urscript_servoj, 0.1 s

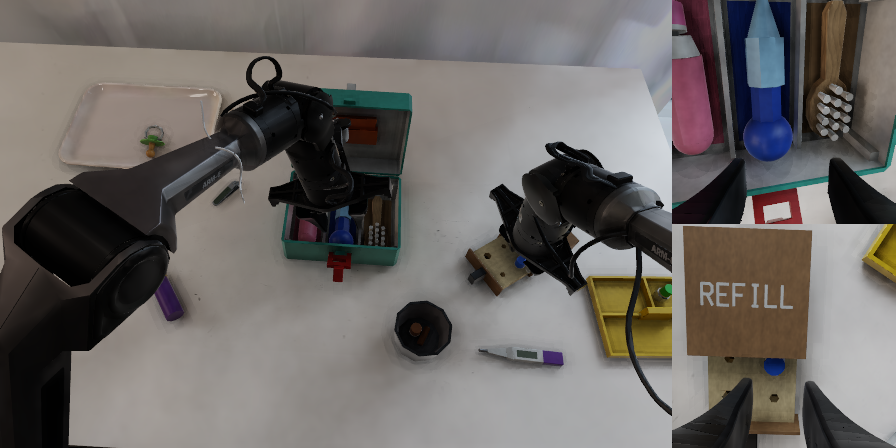R joints 9 101 -60 -15 49 84, 327 -249 72, 13 -19 -97, -85 -52 -2, 29. L joints -35 122 -98 -16 64 -25, 363 16 84, -5 -24 -97, -2 -97 24, 46. Camera 6 10 693, 50 2 -87, 5 -100 1
servoj([0.1624, 1.7665, -1.0503, -0.2602, 0.8474, 1.4681]) # right
rq_move(182) # right
servoj([-0.6072, 2.1336, -1.7167, -0.2822, 1.1152, -0.4294]) # left
rq_move(138) # left

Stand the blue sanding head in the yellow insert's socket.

servoj([0.1889, 1.7796, -1.0730, -0.2756, 0.8716, 1.4992]) # right
rq_move(140) # left
